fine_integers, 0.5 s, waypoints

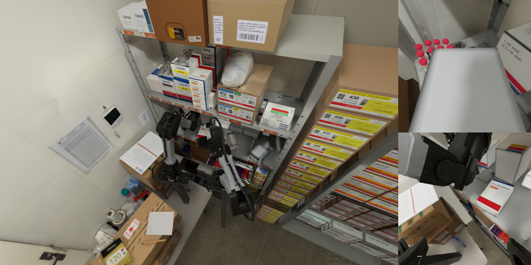R 202 -15 220, 60 61 -53, 55 -79 -28, 93. L 424 203 90, 57 62 -54, 75 -66 3, 63. Camera -394 -204 1078, 58 21 -78, 21 -97 -11
20173,-1453,22040,-23051,-5420,-11136,9320,42401,20273,8995,-22427,-10321,-12473,6292

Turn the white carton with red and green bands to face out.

21473,462,16998,-20540,-8413,-10653,9320,31224,17276,11986,-28996,-10550,-12783,5876
